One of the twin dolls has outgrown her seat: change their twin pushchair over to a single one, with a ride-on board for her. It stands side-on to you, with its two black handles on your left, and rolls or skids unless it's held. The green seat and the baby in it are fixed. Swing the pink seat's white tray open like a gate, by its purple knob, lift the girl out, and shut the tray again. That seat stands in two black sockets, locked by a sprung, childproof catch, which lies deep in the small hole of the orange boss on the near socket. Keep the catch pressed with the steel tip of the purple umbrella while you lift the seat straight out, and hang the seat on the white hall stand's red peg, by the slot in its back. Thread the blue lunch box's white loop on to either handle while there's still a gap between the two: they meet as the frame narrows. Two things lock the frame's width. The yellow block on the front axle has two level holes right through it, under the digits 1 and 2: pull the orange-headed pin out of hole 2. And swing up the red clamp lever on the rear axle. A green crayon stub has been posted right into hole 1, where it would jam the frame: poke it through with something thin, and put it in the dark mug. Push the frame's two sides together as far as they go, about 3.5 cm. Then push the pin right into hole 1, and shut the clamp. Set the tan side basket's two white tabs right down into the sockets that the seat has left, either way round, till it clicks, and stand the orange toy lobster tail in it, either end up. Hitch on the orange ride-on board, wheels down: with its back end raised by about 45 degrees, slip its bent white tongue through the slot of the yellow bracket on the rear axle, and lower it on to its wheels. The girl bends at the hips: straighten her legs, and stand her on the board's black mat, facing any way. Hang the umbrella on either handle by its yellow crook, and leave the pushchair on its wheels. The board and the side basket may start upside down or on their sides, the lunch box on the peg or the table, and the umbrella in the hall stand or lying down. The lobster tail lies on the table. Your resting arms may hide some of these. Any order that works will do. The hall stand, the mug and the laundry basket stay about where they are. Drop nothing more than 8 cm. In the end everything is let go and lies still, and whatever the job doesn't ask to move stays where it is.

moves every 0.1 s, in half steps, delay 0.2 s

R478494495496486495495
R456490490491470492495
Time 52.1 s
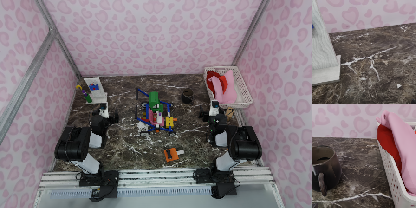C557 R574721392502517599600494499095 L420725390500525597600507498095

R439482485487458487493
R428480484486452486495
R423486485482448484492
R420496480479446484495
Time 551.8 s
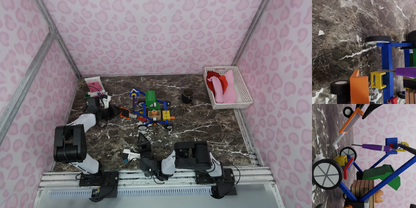C557 R472724340468503595502400503083 L441732386561561551568427506016

L498496504
L505494503
L514494504
L514494504
L515492506
L513490507503496500490
L511490507
L509490505
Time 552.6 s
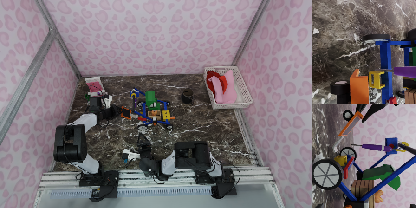C557 R472724340468503595502400503083 L443732387561561550569428505016

L507490505
L505490503
L505490503
L503490503
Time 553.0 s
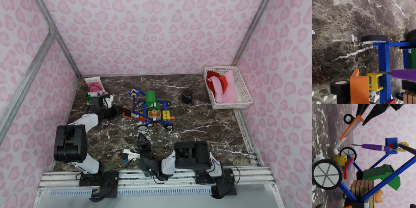C557 R472724340468503595502400503083 L445732387560562551569428505016

L501490502
L500490503
L501490502
L501490502
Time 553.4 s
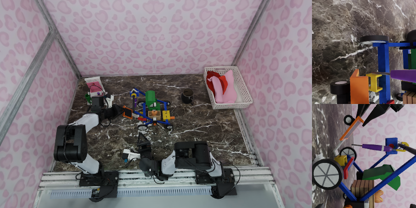C557 R472724340468503595502400503083 L445732387560562551569428506016

L501490502
L501490502
L501490502
L500490500
L498492501
L498492501
L498494501
L498494501
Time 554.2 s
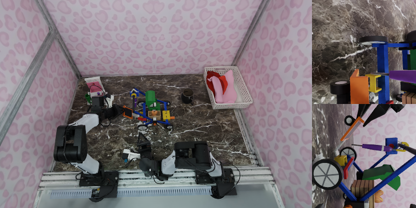C557 R472724340468503595502400503083 L445731387560561552569428506016

L498494501
L498494501
L500494500
L498494501
L498494501
L500494500
L500494500
L500494500
L500496500
L500496500
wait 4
L502498499
L504498499
L507498499
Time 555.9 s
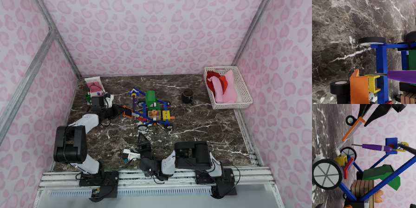C557 R472724340468503595502400503083 L445730387560561552569428505016

L507498499
L508498501
L508498501
L508500501
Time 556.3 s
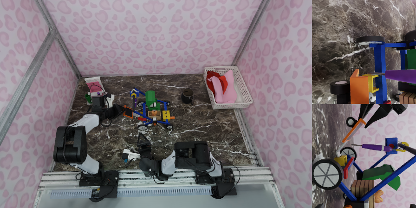C557 R472724340468503595502400503083 L446730387560561552569428505016

L507500502
L507500502
L508498504
L510496502
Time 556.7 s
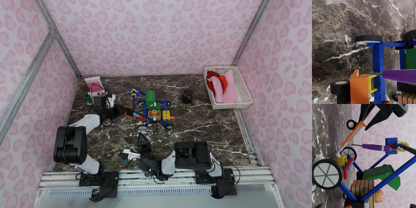C557 R472724340468503595502400503083 L448730387560561552569428505016

L507496502502500499490
L507496502
L504496502
L504498502
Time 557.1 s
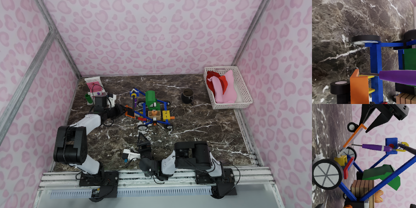C557 R472724340468503595502400503083 L449730387560561552569428505016

hold
hold
hold
hold
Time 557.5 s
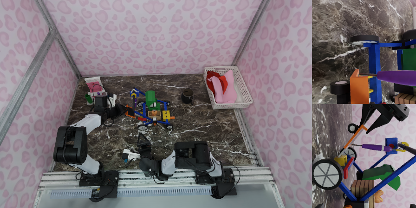C557 R472724340468503595502400503083 L450729388560560552569427505016

L494504499501500492490
L492510499502502483490
L492510499502502480490
L491512502502502478490
L495514504500504474490
L497512503500504477490
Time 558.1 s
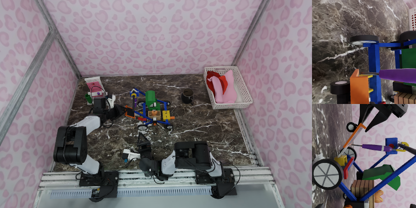C557 R472724340468503595502400503083 L449730387563556554565424504016

L498510501501504479490
L498508501501506479490
L498508501501504482490
L498506501500506484490
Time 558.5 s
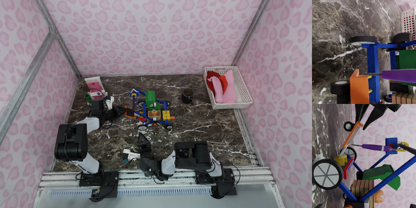C557 R472724340468503595502400503083 L448732387568550554558418504016

L501502502501504489490
L501502502501504492490
L503500500499504493490
L503500500499504493490
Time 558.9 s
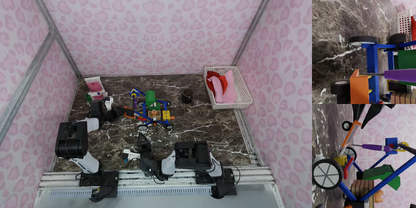C557 R472724340468503595502400503083 L447733387570547554554416504016

L503500500499504493490
L498508501500504484490
L494516502503504475490
L493522501502506468490
L491522502504504463490
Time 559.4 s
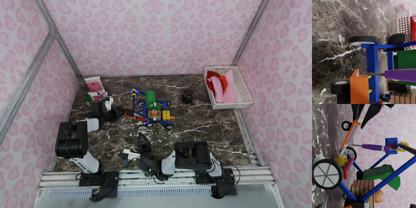C557 R472724340468503595502400503083 L447734387571545554552414504016

L493520501505504465490
L494518502505504468490
L496512501504504476490
L496510501504504479490
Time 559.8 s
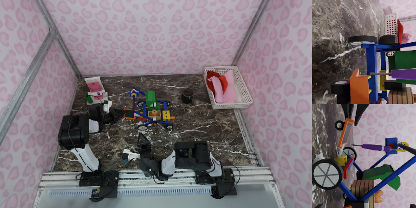C557 R472724340468503595502400503083 L446739387578531554535406503016

L493510501504502479490
L493510501503502482490
L492508499502502483490
L493506501503502485490
